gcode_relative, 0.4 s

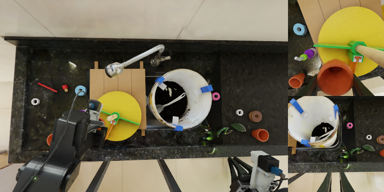R 287 -322 260, 57 -1 -82, -1 -100 1, 16. L 394 130 185, 25 -7 -97, -28 -96 0, 59. Camera 459 -10 692, 8 -7 -99, -1 -100 6

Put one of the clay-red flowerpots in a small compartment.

T1 G91 G1 X0.0 Y0.0 Z0.0 A0.0 B0.0 C0.0 S16.6
T2 G91 G1 X0.2 Y0.7 Z-8.1 A0.0 B0.0 C0.0 S18.4
